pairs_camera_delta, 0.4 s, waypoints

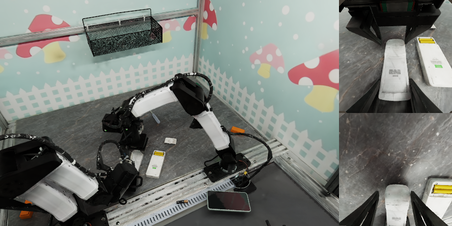R -147 167 960, 4 69 73, 99 8 -13, 64. L -160 246 887, 13 -8 99, 99 11 -12, 52. Camera 759, -1 -78 -63

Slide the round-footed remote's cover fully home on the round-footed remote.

R: position x=-4 y=-15 z=-22 rotation rx=-1.4 ry=+0.5 rz=+0.1 grip=+1 | L: position x=+2 y=+0 z=+0 rotation rx=-0.1 ry=-0.2 rz=-0.6 grip=-40
